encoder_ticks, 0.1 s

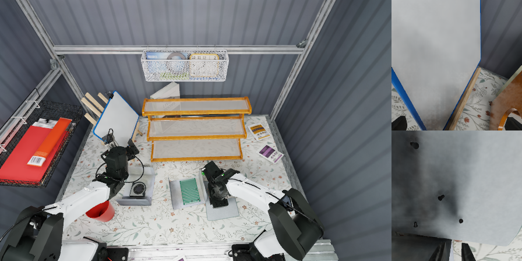R joints 35 86 47 -44 -4 116, 205 -144 42, 5 13 -99, -98 -16 -7, 16. L joints -18 80 38 23 -34 -24, 407 269 191, 92 29 -28, 35 -91 21, 92. Camera -79 -46 880, 63 -3 -77, -3 -100 1
2452,3031,2585,1546,2003,3363,16,1842,2962,2477,2308,1663,1775,92

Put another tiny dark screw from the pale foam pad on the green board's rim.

2439,3110,2598,1544,2003,3360,18,1842,2962,2477,2308,1663,1775,92
